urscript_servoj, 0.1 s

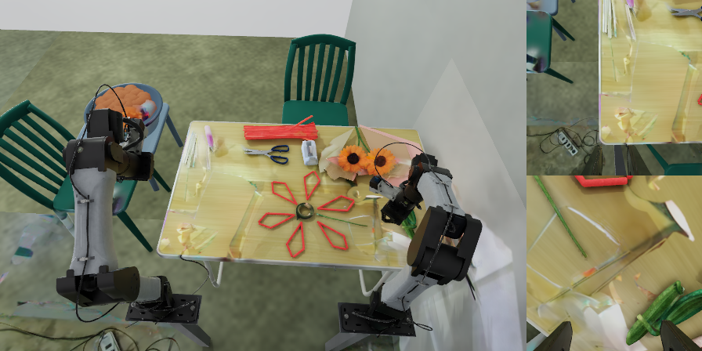R joints -17 96 70 -59 -7 -67, 308 -382 100, 12 10 -99, 77 -64 3, 70. L joints 10 77 101 -85 6 9, 274 339 331, 48 -3 -87, -1 -100 2, 21. Camera -185 1 985, 57 3 -82, 5 -100 -1
servoj([-0.2933, 1.6786, 1.2215, -1.0296, -0.1254, -1.1706]) # right
rq_move(62) # right
servoj([0.1741, 1.3385, 1.7544, -1.4880, 0.1112, 0.1512]) # left
rq_move(197) # left

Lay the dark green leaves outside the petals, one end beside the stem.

servoj([-0.3862, 1.7125, 1.2957, -0.9855, -0.1828, -1.0176]) # right
rq_move(37) # right
rq_move(195) # left
